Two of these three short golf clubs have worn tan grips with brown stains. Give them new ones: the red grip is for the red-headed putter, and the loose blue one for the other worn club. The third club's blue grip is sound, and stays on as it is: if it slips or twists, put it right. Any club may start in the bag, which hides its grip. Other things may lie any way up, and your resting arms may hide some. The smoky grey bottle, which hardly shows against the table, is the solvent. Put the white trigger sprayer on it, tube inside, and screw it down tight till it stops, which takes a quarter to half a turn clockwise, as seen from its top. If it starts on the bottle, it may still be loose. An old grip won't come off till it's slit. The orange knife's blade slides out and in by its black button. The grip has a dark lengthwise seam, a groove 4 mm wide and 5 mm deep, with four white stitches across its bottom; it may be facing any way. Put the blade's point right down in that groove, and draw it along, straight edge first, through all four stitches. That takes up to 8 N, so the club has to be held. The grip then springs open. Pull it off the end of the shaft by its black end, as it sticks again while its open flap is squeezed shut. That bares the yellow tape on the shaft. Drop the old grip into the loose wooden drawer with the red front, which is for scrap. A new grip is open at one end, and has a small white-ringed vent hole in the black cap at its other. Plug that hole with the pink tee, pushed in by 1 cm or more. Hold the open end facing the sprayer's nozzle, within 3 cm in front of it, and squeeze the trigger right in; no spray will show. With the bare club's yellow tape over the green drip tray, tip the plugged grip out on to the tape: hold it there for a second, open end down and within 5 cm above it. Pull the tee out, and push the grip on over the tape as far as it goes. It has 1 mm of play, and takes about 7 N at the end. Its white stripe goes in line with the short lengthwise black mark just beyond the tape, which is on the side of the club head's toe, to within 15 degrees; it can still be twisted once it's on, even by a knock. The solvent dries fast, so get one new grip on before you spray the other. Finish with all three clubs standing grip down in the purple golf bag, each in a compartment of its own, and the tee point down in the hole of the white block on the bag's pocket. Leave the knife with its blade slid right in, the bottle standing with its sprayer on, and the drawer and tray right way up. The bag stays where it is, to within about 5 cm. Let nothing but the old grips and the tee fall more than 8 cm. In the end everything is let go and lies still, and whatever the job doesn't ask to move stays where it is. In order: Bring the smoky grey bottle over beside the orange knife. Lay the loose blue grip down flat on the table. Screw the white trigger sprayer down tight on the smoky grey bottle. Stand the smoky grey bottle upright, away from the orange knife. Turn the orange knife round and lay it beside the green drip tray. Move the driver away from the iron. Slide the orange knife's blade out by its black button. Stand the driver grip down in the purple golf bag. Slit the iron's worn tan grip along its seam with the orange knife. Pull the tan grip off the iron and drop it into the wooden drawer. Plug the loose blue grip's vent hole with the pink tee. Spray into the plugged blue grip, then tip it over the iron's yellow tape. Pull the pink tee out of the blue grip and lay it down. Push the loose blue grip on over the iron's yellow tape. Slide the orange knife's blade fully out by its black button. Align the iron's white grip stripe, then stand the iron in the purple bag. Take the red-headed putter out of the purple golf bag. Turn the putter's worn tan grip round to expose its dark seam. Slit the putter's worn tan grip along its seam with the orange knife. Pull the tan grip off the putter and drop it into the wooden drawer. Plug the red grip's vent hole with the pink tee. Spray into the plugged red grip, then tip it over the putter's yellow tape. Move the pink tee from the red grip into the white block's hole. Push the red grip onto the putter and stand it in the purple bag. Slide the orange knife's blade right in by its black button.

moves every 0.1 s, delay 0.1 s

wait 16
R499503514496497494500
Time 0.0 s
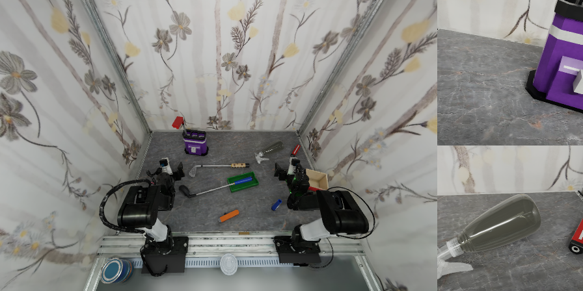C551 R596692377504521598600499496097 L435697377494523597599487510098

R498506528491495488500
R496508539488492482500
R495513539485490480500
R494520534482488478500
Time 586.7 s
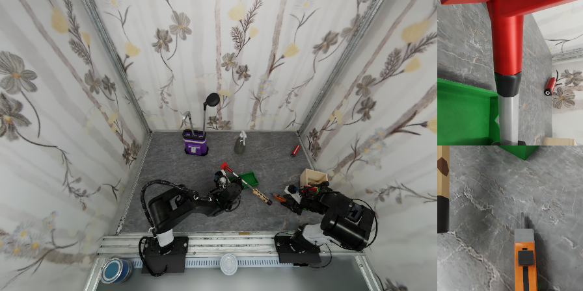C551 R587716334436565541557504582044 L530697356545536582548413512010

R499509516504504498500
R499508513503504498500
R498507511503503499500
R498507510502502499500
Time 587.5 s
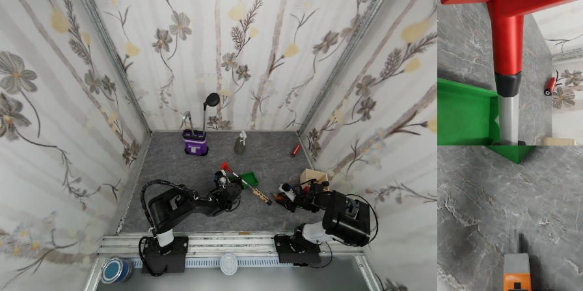C551 R583720338437565543559503581044 L530697356545536582548413512010

R502503506502502498500
R503502505502502498500
R503503503502501498500
R503503502
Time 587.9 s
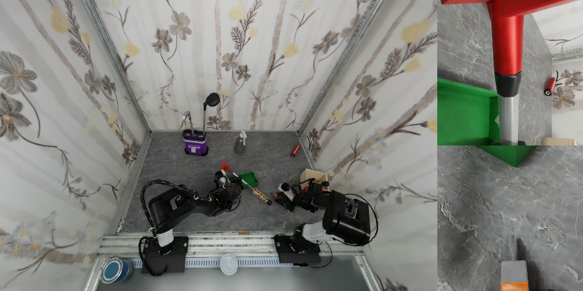C551 R583720339437564544559502581044 L530697356545536582548413512010

R502503502
R502502502
R502502502502501498500
R502502502
R502502502502501498500
R502502502
R503502503502501498500
R503502502
R503502502
R502502502
R502502502
R502502502
R502502502
R502502502
R502502502502500498460
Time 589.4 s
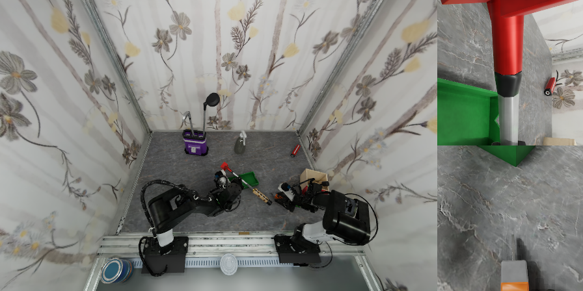C551 R583720339437564544559502580044 L530697356545536582548413512010

R502502502502501498460
R502502502502501498478
R502502502502501498484
R502502502502501498484
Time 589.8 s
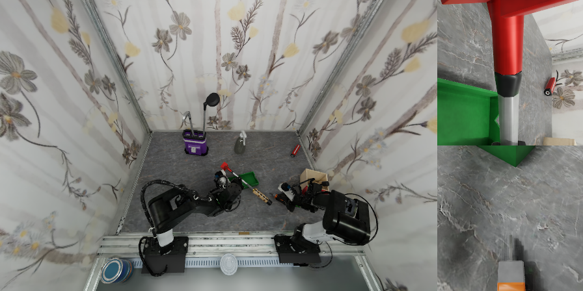C551 R583720339437564544559502581017 L530697356545536582548413512010

R502502502501501498484
R502502502
R502502502
R503502502
R503502502
R503502502
R502502502
R502502502
R503502502
R503502502
R502502502
R502502502
R503502502
R502502502
R502487503500500497490 L491500511500502500491
R502472505499500496490 L483499522500503500491
R503465507498500496490 L479499526500504499491
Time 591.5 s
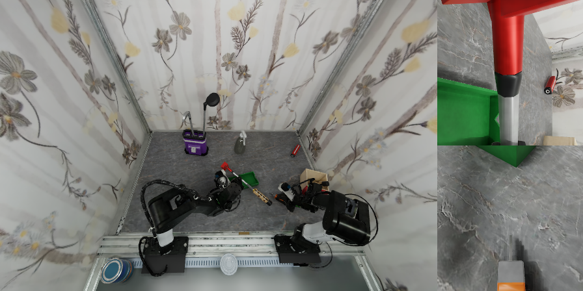C551 R583718339437565544559503581017 L529697358546536581548413511010

R501465513492501493490 L479498526501505499491
R498472512483501491490 L485499520501508500491
R494474514477503487490 L499500512501509500491
R495472516476506484490 L510501507501509500491
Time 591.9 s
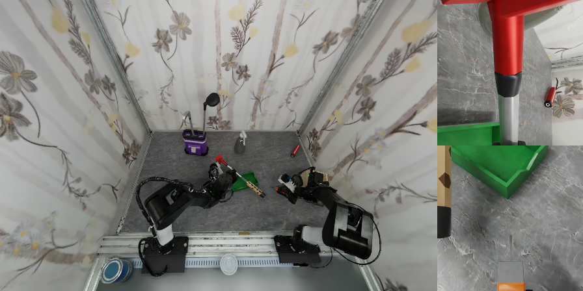C551 R581705346441572537556504583017 L522696368547535581548413510010

R494478509475508482490 L528503498501508499491
R493484502475510480490 L540506495501507499491
R499493496480510483490 L535509493500505499491
R500496492483510483490 L534512489500503500491
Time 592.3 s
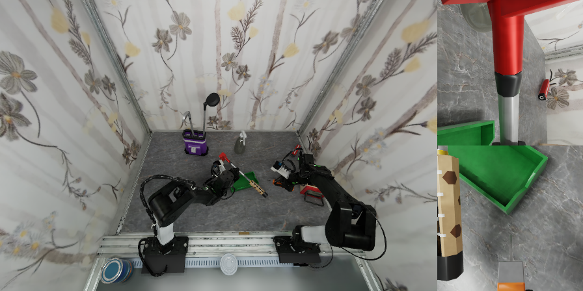C551 R575696350453586521558512581017 L532696367554534577547412505010

R501498490485509483490 L532512489
R500496493488507483490 L531511491500499500491
R497495491488506481490 L526516491
R498496488488506478490 L517520494
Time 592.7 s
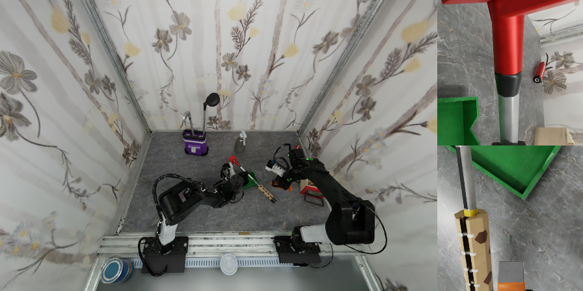C551 R572695346465593509563516576017 L543697362558532575548412501010

R501498491491505482490 L507520498498496500491
R504499489493505481490 L502520501499496500491
R506499489494505481490 L500516501499497499491
R505498491495504481490 L500516502499497498491
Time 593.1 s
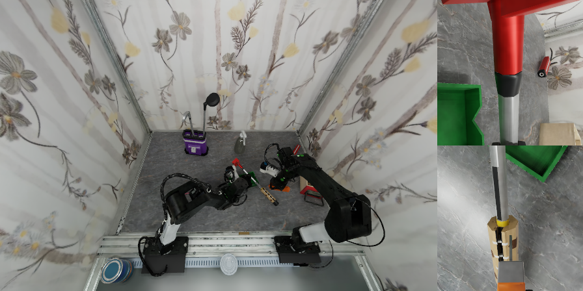C551 R570695341481598498566514574017 L545701362556534576549413503010

R505497495498503485490 L500515501
R507497497499503486490 L500513500
R507496497500503486490 L499511500
R506496500501502489490 L499510500
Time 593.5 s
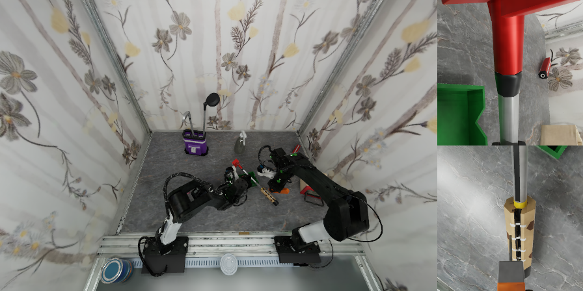C551 R569695338492599493567511573017 L545702362556533576548412503010

R506496501502502490490 L499511499
R506496501502502490490 L499511499
R504496502502501490490 L499512499
R504496502502500490490 L499512499
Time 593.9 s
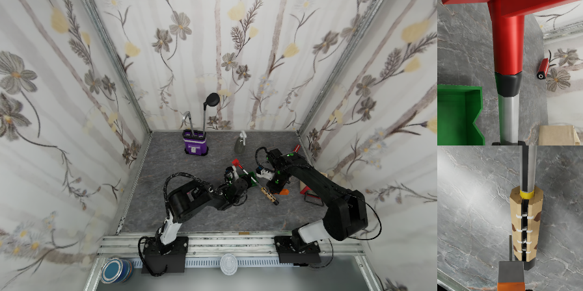C551 R569695336498600491568508573017 L545702362556532576547412502010

R505497503503501491490 L499512499
R505496503503501492490 L499512499
R505496505503501493490 L499512499
R505496506503500494490 L499511499
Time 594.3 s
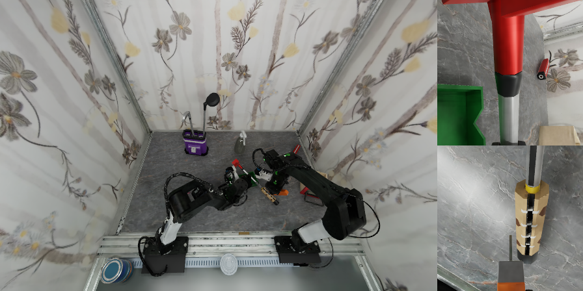C551 R569695335503599490569505573017 L545703362556533576547412503010

R505497506503500495490 L499506500
R505498506503500496490 L499503500
R504497506504500496490 L498503500
R504498506504500496490 L499502500
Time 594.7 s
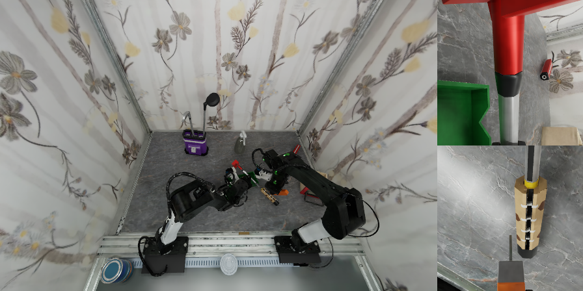C551 R569695335504599490569504573017 L545704362555533577547412504010

R504498506504500496490 L499502500
R504498506504500497490 L499502500
R504498506504500497490 L499502500
R504498506504500497490 L499502499
R504498506504500497490 L499502499
R504498506504500497490 L499502500
R503498506503500497490 L499502500
R502498505503500498490 L499502500
R500498504 L499502500
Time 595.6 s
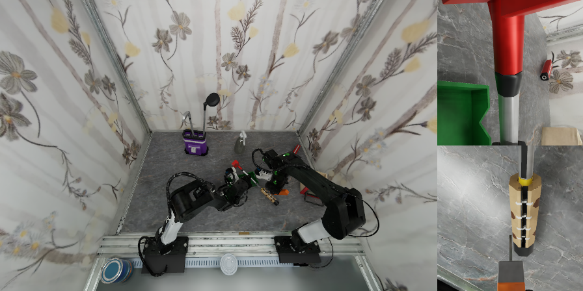C551 R570695335507599491569502573017 L545704362555533577547412504010

R499498504 L499502500
R499498504 L499502500
R499498504 L499502499
R499498504 L499502499
R499498504 L499502500
R499498504 L499502500
R499498504 L499502499
R499498503 L499502500
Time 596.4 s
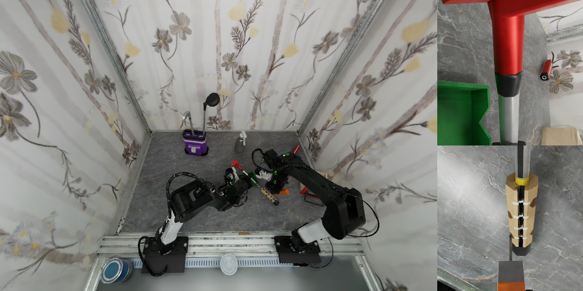C551 R570694336507599492569501573017 L545704362555533577547412504010

R499499502 L499502500
L499502500
L499502500
L499502499
R497503503502500498490 L499502499
R494506506503500497490 L499502500
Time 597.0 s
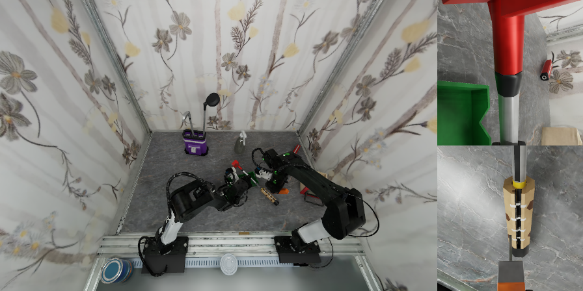C551 R570694336508599493569500573017 L545704362555533577547412504010

R493508508504500496490 L499502499
R496508507502501496490 L499502499
R498508506502501496490 L499502499
R498507506502501496490 L499502500
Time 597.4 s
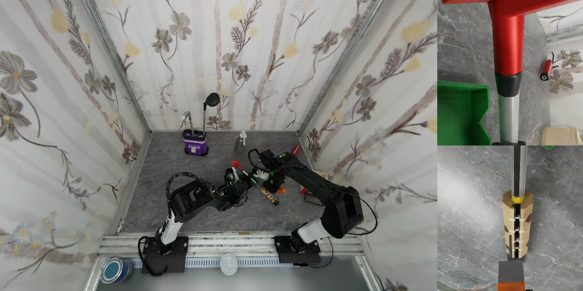C551 R567695338511599497568495573017 L545704362555533577547412504010

R497508506502500496490 L499502499
R496509506502501496490 L499502499
R497508506502501496490 L499502500
R498506505502501497490 L499502500
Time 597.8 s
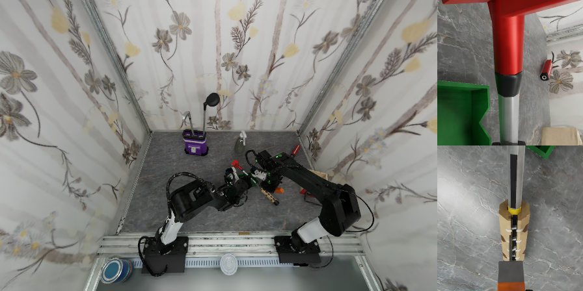C551 R566697340514599499568491573017 L545704362555533577547412504010

R500504503 L499502499
R501504502 L499502499
R502504501 L499502500
R501504500 L499502500
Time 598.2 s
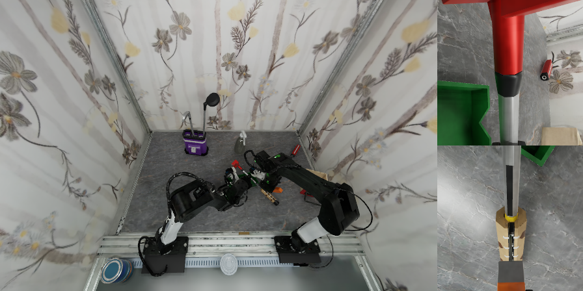C551 R565697341514599501568489572017 L545704362555533577547412504010

R502504500 L499502499
R502504499 L499502499
R502504499 L499502499
R502504499 L499502499
R502504499 L499502499
R502504499 L499502500
R501504499 L499502500
R501503499 L499502500
R501502498 L499502500
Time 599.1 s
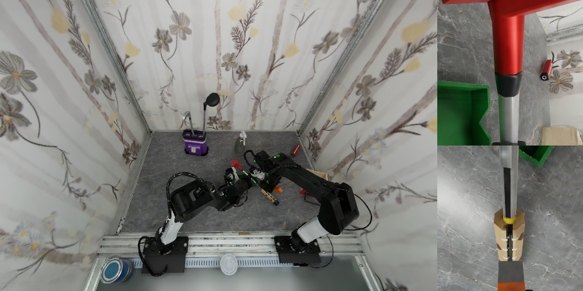C551 R566698341515599501568489572017 L545704362555533577547412504010

R501502498 L499502500
R501501498 L499502500
R501501498 L499502500
R501501498 L499502499
R501501498 L499502499
R501501498 L499502500
R501501498 L499502500
R501501498 L499502499
R501501498 L499502499
R501501498 L499502500
R501501499 L499502500
L499502500
L499502499
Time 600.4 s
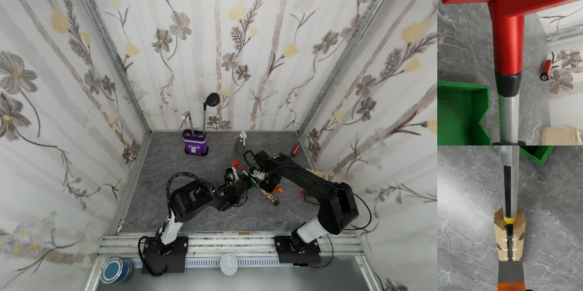C551 R566698341515599501568489572017 L545704362555533577547412504010

L499502499
R500501499 L499502499
R500502500 L499502500
R500503500500500499490 L499502499
R499503500 L499502500
R499503501501500499490 L499502500
R498503501502501499490 L499502500
R498503502 L499502500
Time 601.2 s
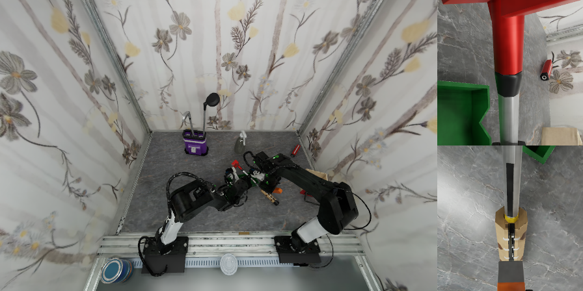C551 R566699340517599501568488572017 L545704362555533577547412504010

R498503502
R499502503 L499502499
R499502502
R499501502
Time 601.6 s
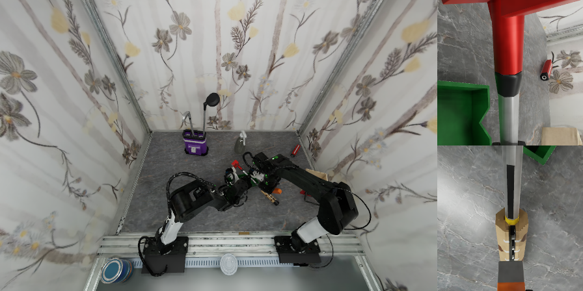C551 R566699340517599501568487572017 L545704362555533577546412504010

R499501502
R499501502
R499501502
R499501502
R499501502
R499501502
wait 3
R499502501
R499502501
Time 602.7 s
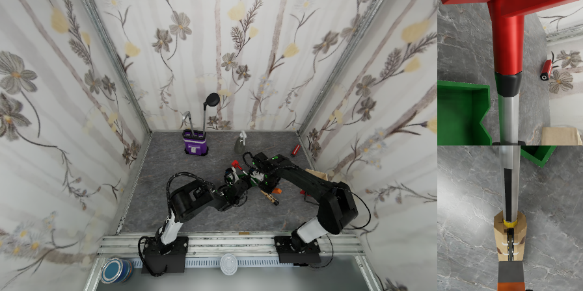C551 R565700341517599502568487572017 L545704362555533577546412504010

R499503501499500500490
R499503501
R499503501499499501490
hold
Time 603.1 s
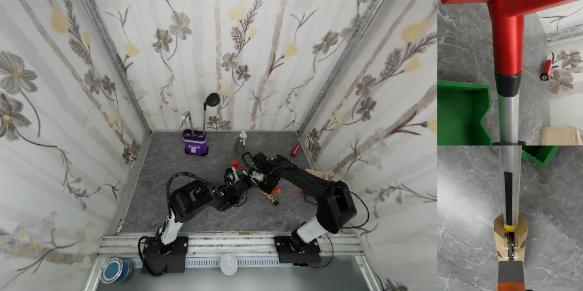C551 R565701341517598501568487572017 L545704362555533577546412505010

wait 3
R500501500
R502502498
R503503497
R504503495
